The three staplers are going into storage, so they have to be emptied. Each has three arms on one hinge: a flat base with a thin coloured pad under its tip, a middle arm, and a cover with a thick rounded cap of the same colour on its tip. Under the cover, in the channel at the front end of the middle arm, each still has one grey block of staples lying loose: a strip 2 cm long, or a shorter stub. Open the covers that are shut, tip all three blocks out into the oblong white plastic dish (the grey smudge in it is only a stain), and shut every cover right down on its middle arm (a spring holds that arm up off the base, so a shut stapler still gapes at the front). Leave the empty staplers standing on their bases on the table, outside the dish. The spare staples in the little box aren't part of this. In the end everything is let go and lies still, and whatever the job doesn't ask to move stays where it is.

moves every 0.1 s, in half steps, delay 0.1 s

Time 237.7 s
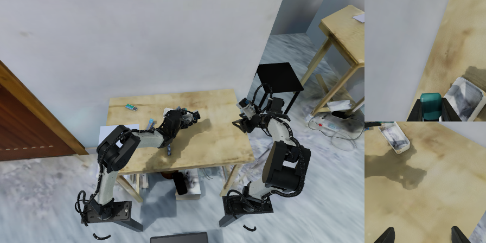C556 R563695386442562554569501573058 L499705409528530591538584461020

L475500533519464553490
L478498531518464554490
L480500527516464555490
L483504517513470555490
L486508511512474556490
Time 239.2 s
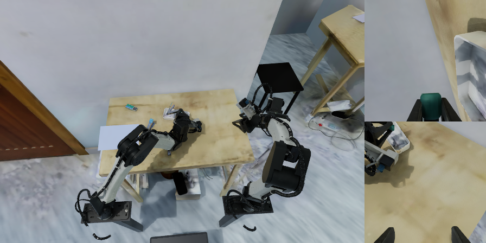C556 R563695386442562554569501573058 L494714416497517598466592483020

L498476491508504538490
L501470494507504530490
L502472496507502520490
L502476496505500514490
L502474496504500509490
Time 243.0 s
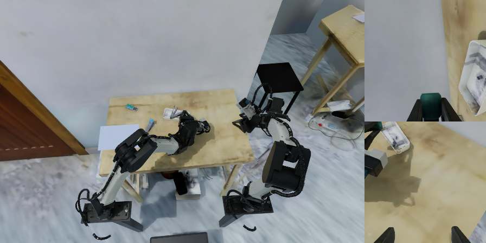C556 R563695386442562554569501573058 L500704404491519598496598481020

L508476474495482439490
L507478472497484438490
L505478474495484436490
L503482470495484436490
L500484470495484436490
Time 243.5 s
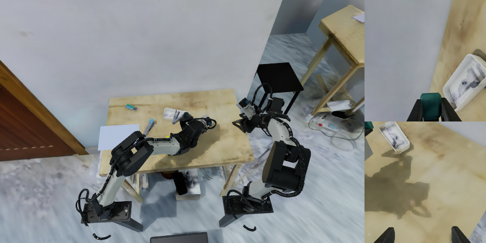C556 R563695386442562554569501573058 L502700398492524597532593480020

L499490468497486438490
L498498467495488439490
L493508463494490442490
L493516463493492443490
L494522462492494442490
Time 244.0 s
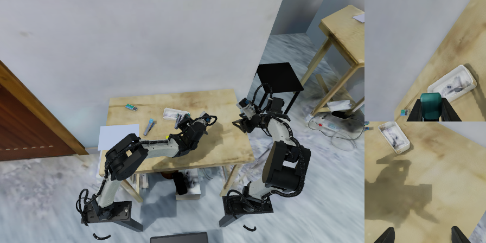C556 R563695386442562554569501573058 L502698393494525597561577484020

L497522462493494440490
L499524461494496438490
L500522463495498436490
L501520464497498432490
L502518466499500431490
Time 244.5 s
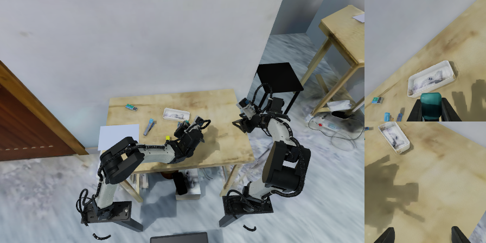C556 R563695386442562554569501573058 L500702385500529596583554484020

L505518466501500430490
L507518465501502430490
L508522467501502430490
L506522468502504432490
L508528477500502440490
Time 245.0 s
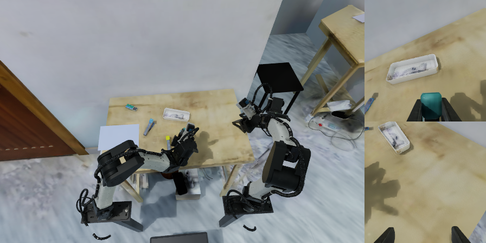C556 R563695386442562554569501573058 L499709377510526596597520484020

L511536484499502451490
L513546498489502468490
L511566504478502484490
L507580510464502499490
L505586514453502507490
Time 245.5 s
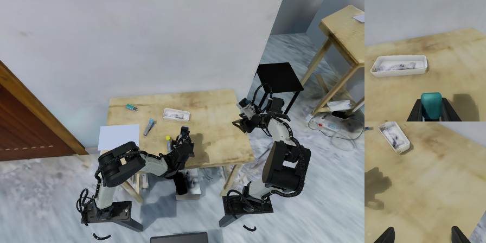C556 R563695386442562554569501573058 L501710376516527595599502483020

L504582519447502509490
L497582520442500513490
L491584514439498515490
L489584506437500516490
L486590501437500516490
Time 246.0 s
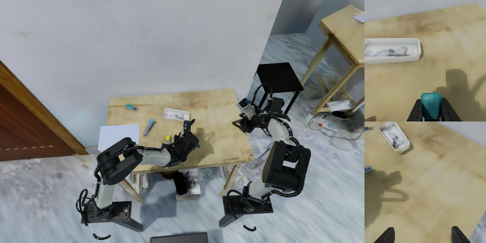C556 R563695386442562554569501573058 L504714380516550585598499482020

L481598494440498520490
L478596491447498519490
L478594487454498519490
L478588487457498516490
L478584491459496515490
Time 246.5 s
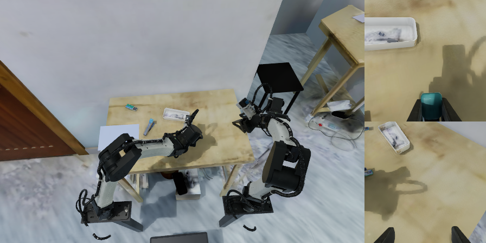C556 R563695386442562554569501573058 L505720381515568572598499480020

L480578493463496515490
L477576492465496513490
L478572491467496512490
L478568491471496511490
L477564492477494512490
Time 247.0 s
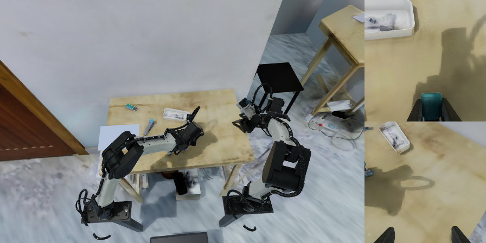C556 R563695386442562554569501573058 L505723381514576564598499480020

L478560491481494511490
L478556494483494510490
L480554493483494510490
L481554494484494509490
L481552494484494509490
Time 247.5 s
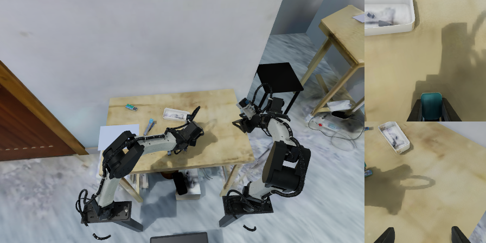C556 R563695386442562554569501573058 L504724380513577563598500480020

L482552496484494509490
L482552496484494509490
L482552496484494509490
L482552496484494509490
L482552496484494509490
L481548494486496508490
L482538496488496507490
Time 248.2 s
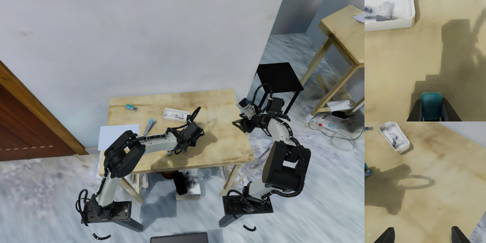C556 R563695386442562554569501573058 L504726380512579561598501481020

L483534497489496506490
L483534497490496507490
L483534497490496507490
L483534497490496507490
L483534497490496507490
L483534497490496507490
L483534497490496507490
L483530497492496506490
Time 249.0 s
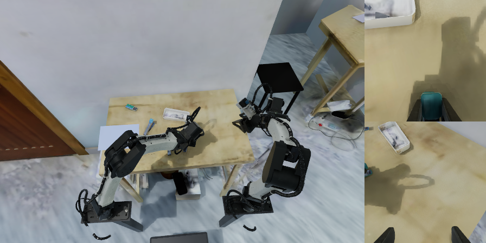C556 R563695386442562554569501573058 L504727380511579560598500481020

L485528496492498506490
L486524495494498505490
L486520495495498506490
L486520495495498506490
L486520495495498506490
L486510495495498506490
L486500495495500506490
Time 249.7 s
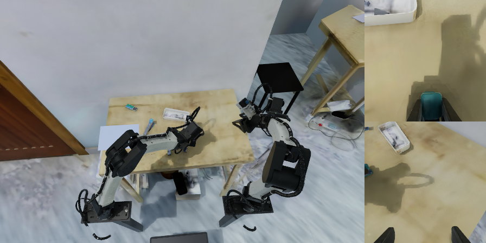C556 R563695386442562554569501573058 L504728380511580559598500482020

L486484495492500506490
L488470494492500506490
L490470493494500505490
L488472491494500505490
L492476493
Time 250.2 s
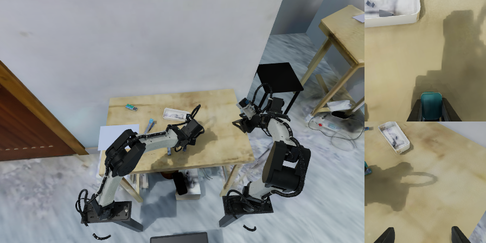C556 R563695386442562554569501573058 L502726380508583556598503482020

L498474497
L502474499502500496539
L503472500502500496539
L503458498502500496530
L501444494
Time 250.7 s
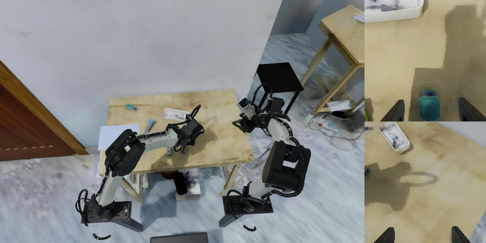C556 R563695386442562554569501573058 L501726379506584554598504482058

L500416490504500495500
L498392484505500494500
L480378493507504492500
L461376501506508491500
L437404512505512494500
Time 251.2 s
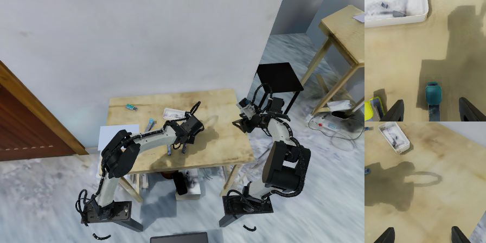C556 R563695386442562554569501573058 L499715378507584554598503482058

L417438519502516499500
L410470516500520503500
L419480518500524503500
L429476518502526499500
L433464524505528496500
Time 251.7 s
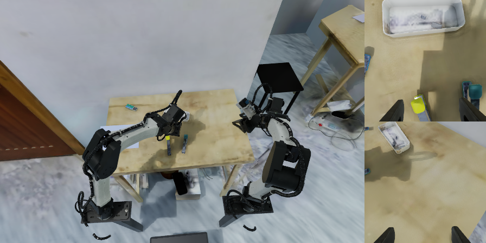C556 R563695386442562554569501573058 L478711385507587549598504478058

L463460517508524494500
L463460517510524493500
L457464516508526494500
L443466520506526495500
L454464519509522496500
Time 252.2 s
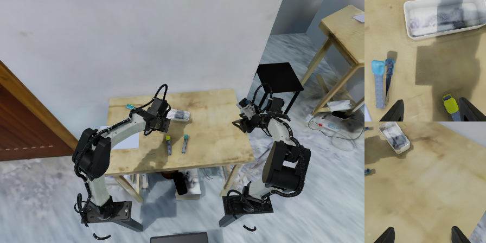C556 R563695386442562554569501573058 L467710390511587547596503472058

L456468518509522496500
L462470513508526494500
L461472514508526494500
L462470513509522496500
L476478511509520496500
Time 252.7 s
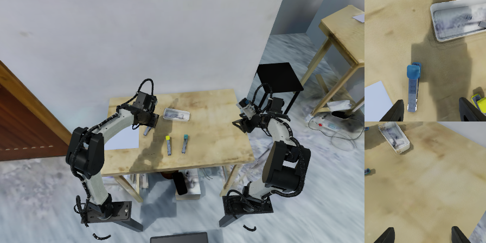C556 R563695386442562554569501573058 L454709395514588545594501467058

L492484506509520496500
L496488505509518496500
L496492508509516496500
L496496508509514496500
L501496504508514497500
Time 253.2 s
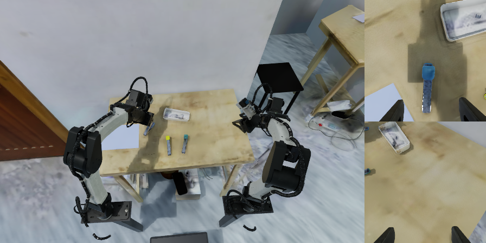C556 R563695386442562554569501573058 L450709397517587545593501463058

L507502502506512498500
L511508502506510498500
L512514503506510498500
L512516503506510498500
L513516501504510499500
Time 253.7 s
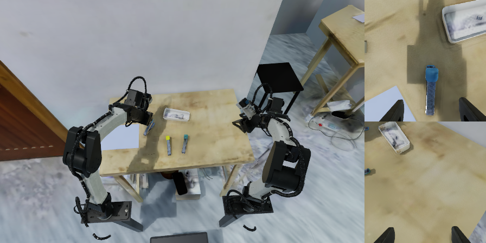C556 R563695386442562554569501573058 L450709398518587546592501461058

L512514499503508498500
L512510499503508498500
L510510497503508498500
L510510497503508498500
L510510497503508498500
L510510497503508498500
L510510497503508498500
L510510497502508499500
L509510496502508499500
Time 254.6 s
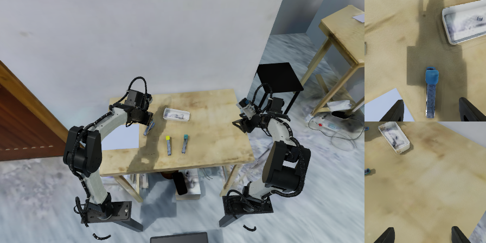C556 R563695386442562554569501573058 L450710398518587547592501461058

L509510496502508499500
L509510496503508498500
L509510496503508498500
L509510496503508498500
L510506497503508498500
L510506497503508498500
L509504498503508500500
L509502498503506500500
